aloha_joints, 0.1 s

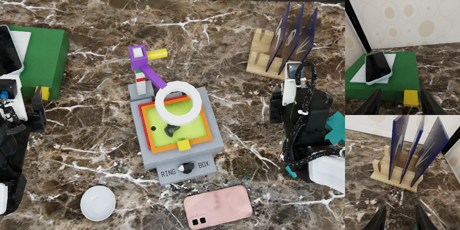R joints 7 91 29 34 12 -7, 403 -296 87, 88 -11 -46, -2 -98 21, 43. L joints -1 84 13 60 -4 6, 366 307 128, 98 5 -19, 3 -99 -11, 56. Camera -3 7 850, 40 -3 -92, 0 -100 4
[-0.021, 1.468, 0.225, 1.044, -0.078, 0.099, 0.59, 0.119, 1.582, 0.499, 0.600, 0.216, -0.127, 0.45]

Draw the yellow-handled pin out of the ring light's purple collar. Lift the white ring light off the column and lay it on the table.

[0.004, 1.381, 0.375, 0.734, 0.307, 0.207, 0.59, 0.173, 1.622, 0.677, 0.409, 0.030, -0.397, 0.44]
